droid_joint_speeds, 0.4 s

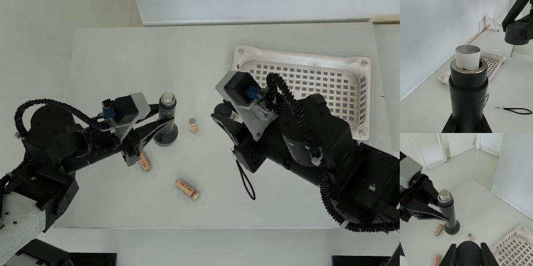R joints 54 67 51 -10 2 2, 235 -2 248, 57 71 -42, 78 -63 0, 26. L joints -21 61 20 25 39 15, 256 99 181, 47 -86 -20, -88 -47 -9, 21. Camera 1 4 853, 31 5 -95, 1 -100 -5

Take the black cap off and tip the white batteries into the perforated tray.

[0.36, 0.09, -0.94, 0.85, 0.98, 0.56, 0.79, -0.27, 0.55, 0.88, -1.09, -0.50, 1.12, 1.00]
